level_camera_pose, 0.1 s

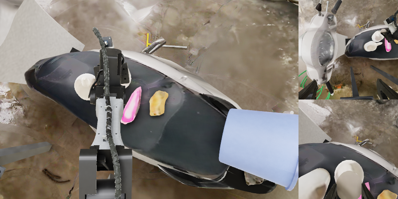R -7 874 212, 3 84 54, 99 -12 12, 37. L -338 531 163, 22 87 43, 88 1 -47, 93. Camera 1853, 13 99 12, 99 -13 0
R498718303503584554599488512037 L415633291522587543588501453093

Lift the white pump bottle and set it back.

R499722301504585553599488512000
